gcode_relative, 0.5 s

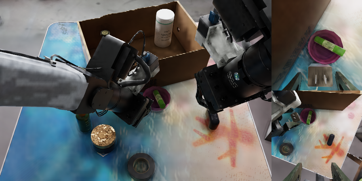R 214 -118 181, 39 15 -91, 38 -92 1, 53. L 295 18 39, 44 -40 -80, -67 -74 0, 60. Camera -81 21 554, 63 0 -78, 1 -100 0

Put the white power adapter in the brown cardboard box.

T1 G91 G1 X-0.4 Y-0.4 Z-1.2 A0.0 B0.3 C0.0 S52.8
T2 G91 G1 X-0.2 Y0.1 Z-8.0 A0.0 B0.0 C0.0 S61.5
